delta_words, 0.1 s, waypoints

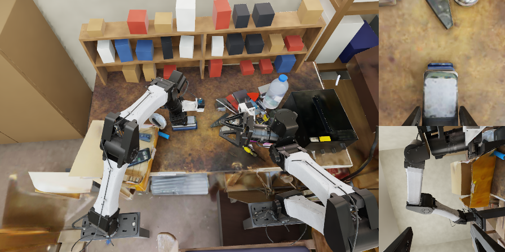R 106 665 346, -98 5 18, 4 99 -10, 74. L -31 848 488, 33 95 1, 7 -1 -100, 49. Camera 914, -1 88 47, 100 1 0

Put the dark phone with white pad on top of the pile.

R right 0 tipaway 0 close 1 L right 2 up 1 tipaway 0 open 15
